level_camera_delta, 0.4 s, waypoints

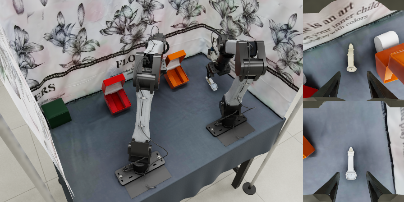R 329 894 1049, -10 95 30, 95 0 31, 63. L 15 880 1035, -6 96 29, 98 1 17, 63. Camera 962, 0 72 69, 100 0 0

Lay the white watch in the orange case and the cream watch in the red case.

R491537511497501499501 L493541514500498499501
